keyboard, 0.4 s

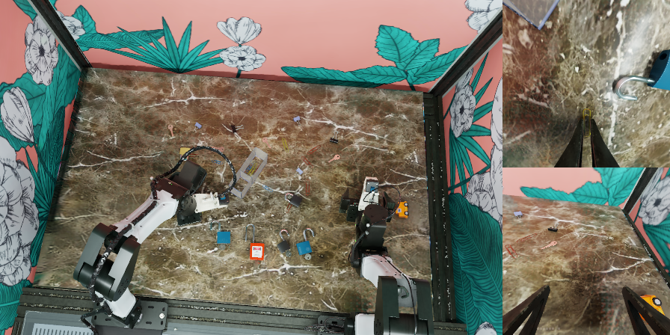R 332 1165 289, 19 52 83, 98 -11 -16, 97. L -161 1210 245, 13 99 2, 19 -1 -98, 9. Camera 1226, 0 95 30, 100 0 0

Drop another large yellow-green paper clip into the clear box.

L> d46 r103 w38 i5 q22 l7 x5
